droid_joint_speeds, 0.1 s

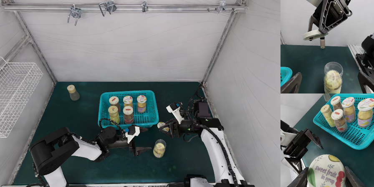R joints -4 64 53 -54 -55 -27, 239 -176 224, 30 79 -53, 69 -57 -46, 58. L joints -51 102 33 68 34 1, 201 -94 175, 10 -100 -2, -100 -10 1, 92. Camera -127 -50 895, 65 -2 -76, -1 -100 1

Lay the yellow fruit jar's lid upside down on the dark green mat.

[0.02, -0.13, -0.03, 0.29, -0.06, 0.78, 0.59, 0.00, -0.10, 0.10, 0.29, -0.12, -0.10, 0.02]
